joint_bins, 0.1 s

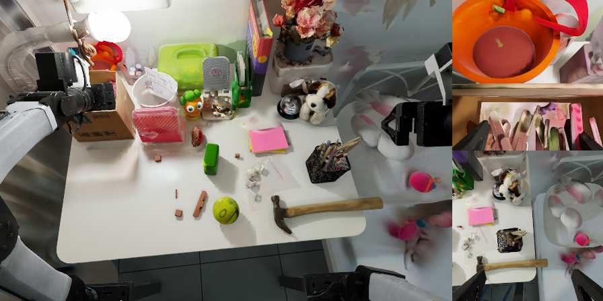R joints -12 77 98 -83 -6 -11, 281 -354 309, 49 0 -87, 0 -100 0, 95. L joints 0 109 78 -18 -1 -2, 506 313 110, 66 2 -75, 4 -100 0, 80. Camera 55 -6 721, 41 -3 -91, -4 -100 2

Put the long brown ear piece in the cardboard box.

128 128 128 128 128 128 255 128 125 122 138 128 128 216
